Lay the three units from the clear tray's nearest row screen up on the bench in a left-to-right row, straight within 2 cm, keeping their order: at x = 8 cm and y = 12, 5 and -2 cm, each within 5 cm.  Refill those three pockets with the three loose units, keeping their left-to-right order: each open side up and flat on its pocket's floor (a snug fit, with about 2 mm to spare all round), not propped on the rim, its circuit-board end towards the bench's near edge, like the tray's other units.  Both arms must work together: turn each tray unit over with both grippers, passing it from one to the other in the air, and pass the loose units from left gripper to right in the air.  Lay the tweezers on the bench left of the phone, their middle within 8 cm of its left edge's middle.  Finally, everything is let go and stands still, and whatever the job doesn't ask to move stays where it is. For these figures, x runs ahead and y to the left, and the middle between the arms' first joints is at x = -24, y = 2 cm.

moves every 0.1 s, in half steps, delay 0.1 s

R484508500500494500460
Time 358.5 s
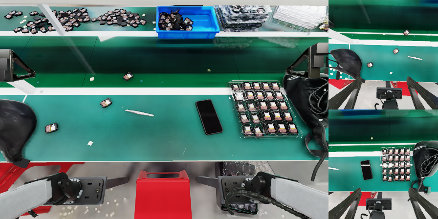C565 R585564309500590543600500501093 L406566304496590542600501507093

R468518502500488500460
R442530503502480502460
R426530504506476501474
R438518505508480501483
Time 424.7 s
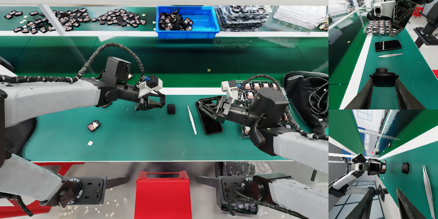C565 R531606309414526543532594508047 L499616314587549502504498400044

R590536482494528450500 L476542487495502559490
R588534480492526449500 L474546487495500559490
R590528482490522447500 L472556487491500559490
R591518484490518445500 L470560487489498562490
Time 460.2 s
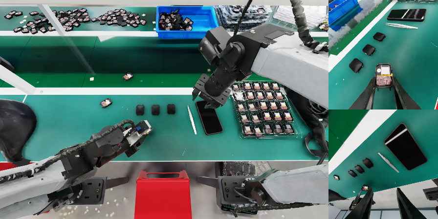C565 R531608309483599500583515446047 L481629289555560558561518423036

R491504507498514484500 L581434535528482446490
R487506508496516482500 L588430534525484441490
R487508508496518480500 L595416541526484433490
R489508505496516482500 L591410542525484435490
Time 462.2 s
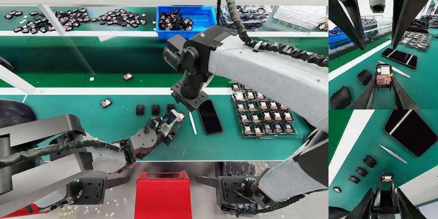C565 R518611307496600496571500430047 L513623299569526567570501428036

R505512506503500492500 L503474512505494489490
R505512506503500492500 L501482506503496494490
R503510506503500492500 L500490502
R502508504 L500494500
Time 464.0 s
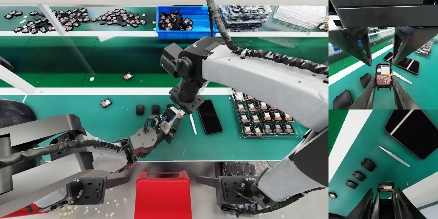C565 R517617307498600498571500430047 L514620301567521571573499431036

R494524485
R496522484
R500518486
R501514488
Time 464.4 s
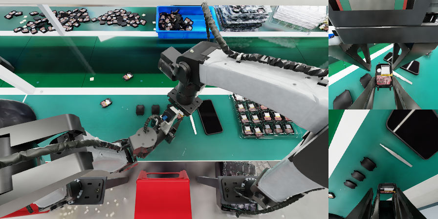C565 R516619306498600498573500431047 L514620301567521571573499431036

R503512490
R503512490
R503512490
R503508490
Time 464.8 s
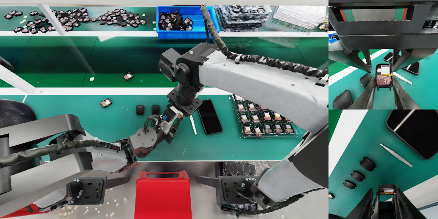C565 R516620306498600498573500431047 L514619301567521571573499431036

R501504494
R500502496
hold
hold
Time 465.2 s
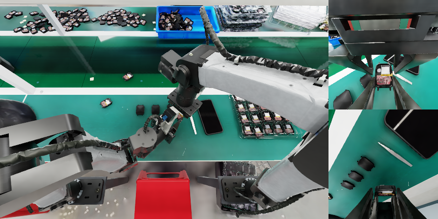C565 R516621305498600496573499431047 L514619301567521571573499431036

hold
R502500500500500500480
R502502500500500500480 L500498500
R502500500500500500461
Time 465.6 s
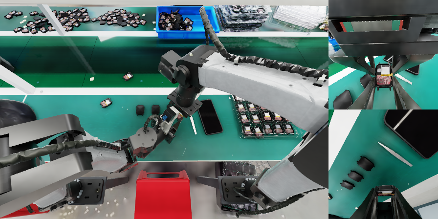C565 R516621305497600496573499431039 L514619301567521571573499431036

R500500500500500500465
R500498500500500500465 L500498500500500500519
R502498500500500500465 L500498500500500498519
L495500493500500498518
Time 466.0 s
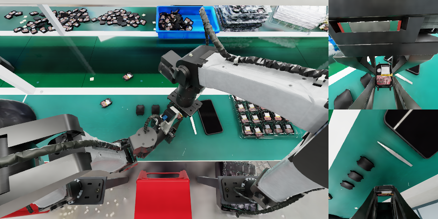C565 R516621305497600496573499431036 L513619301567522571573499432045

L488504487
R507496505 L475510479
R511492511 L464514468
R521488522 L453516457
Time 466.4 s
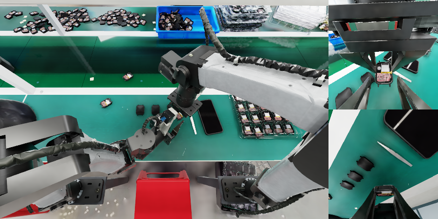C565 R516621304497600496573499431036 L512620300567522571572499431055

R528482531 L446514452
R547482525500492502490 L443482476
R558486513500484502490 L442452503502498496500
R552488500498482502490 L456440517
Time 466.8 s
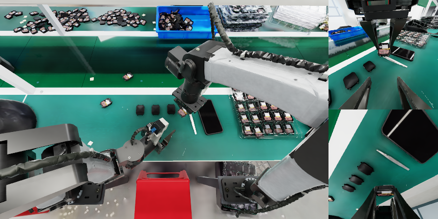C565 R521621308498600495572498431036 L504621293568523570572500430055

R562486493498476504490 L444466525496502502500
R568482496501472506490 L434516520490508517500
R580486493501470506490 L420542521485510526500
R586486496501468506490 L421546517485512524500
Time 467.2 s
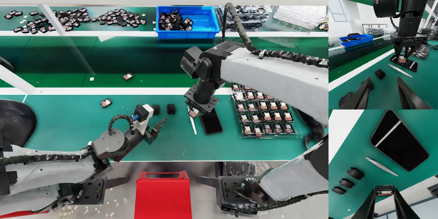C565 R532621306499600491577496437036 L494609300566517573574497433055

R584488496501464506490 L429548514482516522500
R582488497501464506490 L431554510480518522500
R584490494499462506490 L432558508480520522500
R586490492499462506490 L434558506482522520500
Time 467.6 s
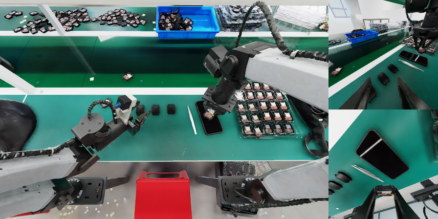C565 R546621306498599489584496446036 L480610307565524573575498434055

R585490488499462506490 L436560503480522520500
R587490486499460506490 L438558501480524518500
R587490486499460506490 L440548503482524514500
R587490488498460504490 L443536511485524512500
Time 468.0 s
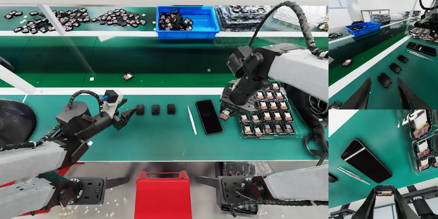C565 R561621304497599487590497457036 L466616312564534569574499432055

R587492488498460504490 L445532512487524512500
R589492486498460502490 L445538510485524512500
R591492486498460502490 L443546509481522510500
R591492486496460502490 L442550507481522510500
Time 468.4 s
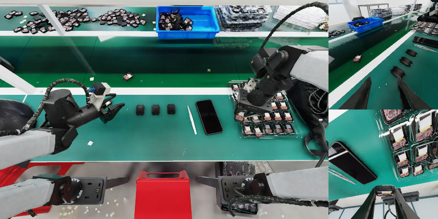C565 R575621303496599485595499469036 L454618318564540566571501430055

R591494484496460502490 L442550507481522508500
R589496486496460500490 L442550505481522506500
R589500486494462501490 L448552500482520504500
R589504488492462501490 L453554495482518504500
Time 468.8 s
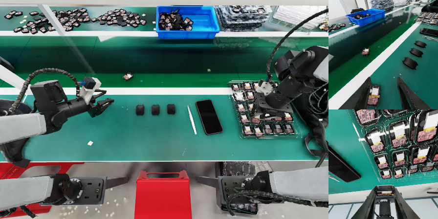C565 R588621301497599483598500480036 L443622323564546562569502428055

R589506490490464503490 L461554490484518502500
R564500497494472501490 L480542486486516500500
R552508494494478501490 L492540481489514495500
R543514491492482501490 L499538478489512493500
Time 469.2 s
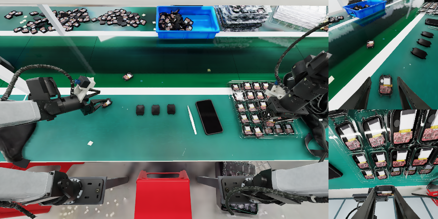C565 R602623298498598478600500493036 L433627326564552557566502425055

R543520491490486501490 L498540480491508493500
R543520493492490501490 L496536484491506493500
R534512498496492498490 L501526488493506493500
R527510505500494498490 L503520490495506493500
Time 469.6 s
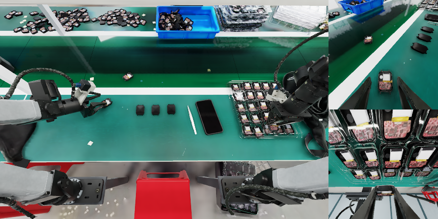C565 R606627295498596473600501497036 L432631325564554555564501423055

R519512506500494498490 L507514491495506493500
R515516506 L507512491495506491500
R512518503 L507512491495506491500
R512518501498498498490 L507512489493504491500
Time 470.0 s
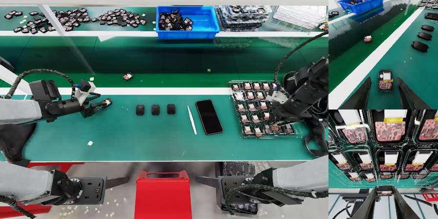C565 R608629296499596472600500499036 L431632325565554554563502423055

R512520497 L507510489493504493500
R509518495 L505506491495502494500
R507514495 L503504494
R506508495 L502502496
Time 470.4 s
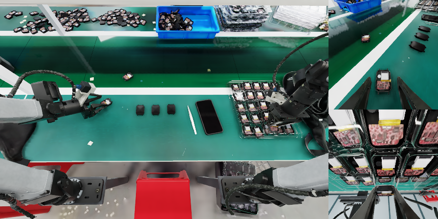C565 R609631296500596472600499499036 L432633324567553552562498422055

R504506498
R504504496
R504504496
R504504496
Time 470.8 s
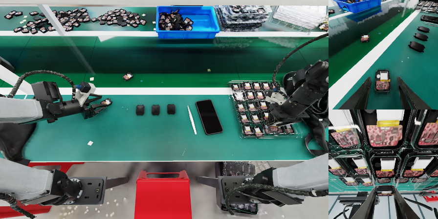C565 R610632296501596472600499499036 L432633324568552552562497421055

R502502496
hold
hold
hold
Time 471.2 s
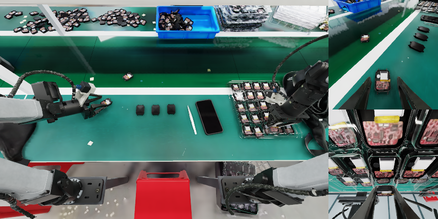C565 R610632295500596471600499500036 L432633324568552552562497421055

L492510497
R500500500 L483518494498498500500
L485520494
R500502498 L493524495
R500504498498500500490 L502524496
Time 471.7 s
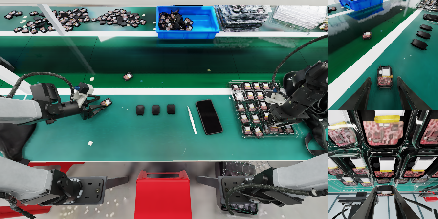C565 R610632295500596471600499500036 L430635323567553552563496423055

R500504498 L502522498
R500506498496500502490 L502518498
R500508498 L502514498
R500508498496500502490 L502510498
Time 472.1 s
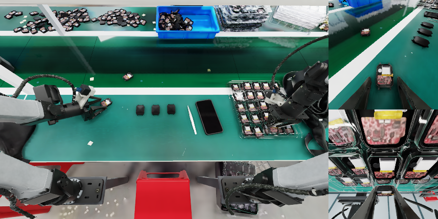C565 R610633295500596470600500500036 L430638323567554552563495423055

R500508500 L502508498
R498506500496500502490 L502504498
R498508500 L504504498
R500508500496500502490 L504504498
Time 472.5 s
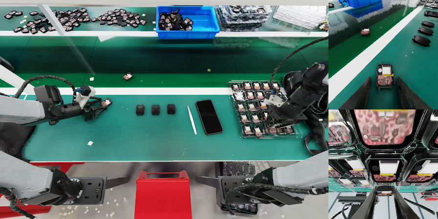C565 R610634294499595468600501500036 L430639323567553552563496422055

R502506502 L502504498
R502506502 L502502498
L502502498
hold
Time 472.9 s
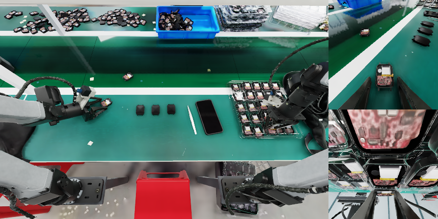C565 R610635294498594467600502500036 L430639323567552552562497422055

hold
hold
hold
hold
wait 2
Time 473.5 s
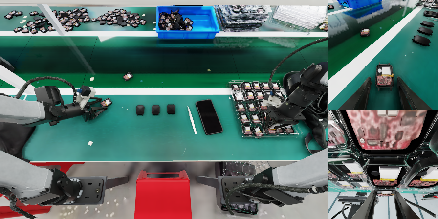C565 R610635294498594467600502500036 L430639323567552552562497422055

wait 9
R500500500500500500514 L500502498500500500473
R498498500500500500506 L500502498500500500473
R498496500500500500505 L498502500500500500460
R496490500 L498500500500500502464
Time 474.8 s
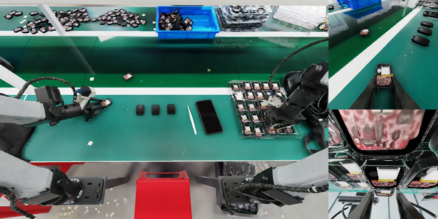C565 R610636294498594466600502499043 L430639323568552552562497422036

R496484500 L498496500500500500464
R496478500 L498490500500500500464
R494466501 L498480500
R494456503 L498470500
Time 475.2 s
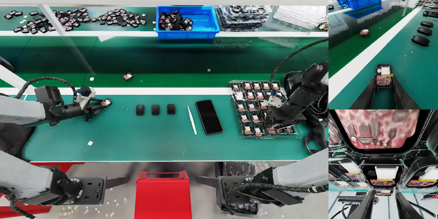C565 R610635294498594466600502499042 L430639323568552552562497422036

R494442501 L498454504
R492430501 L495440509
R472418501 L509422511510500503490
R450410504504504500500 L525408511512500503490
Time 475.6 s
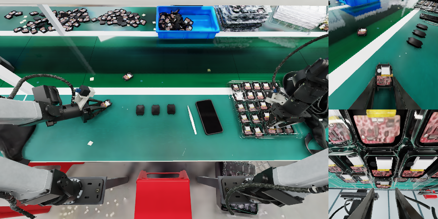C565 R611630295498594466600502499042 L431636320568554549562492422036

R426420504504510500500 L549416502514498500490
R408432507506516497500 L567432490512496497490
R400442507508524499500 L572450482509492493490
R424454505508522499500 L544458501511492495490
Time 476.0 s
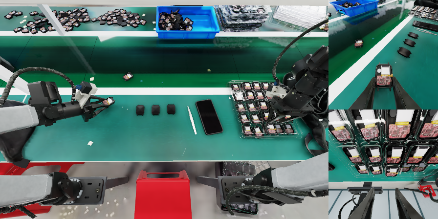C565 R603621297500594467600500499042 L440626316569553549561494421036

R424462505508526499500 L542456511517488494490
R418466505510528499500 L550458512523488493490
R404466509512530499500 L570460498523488493490
R420468505510526501500 L553454510525490493490
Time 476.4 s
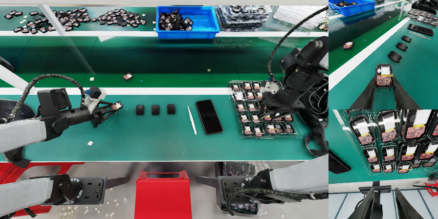C565 R593618299499595470600498491042 L450626311570552549562491422036

R422472501510530501510 L549448523529486491490
R418476501510532499510 L553448524531484490490
R404474505512532499507 L571452508531486488490
R420476503510528501500 L554448516529486489490
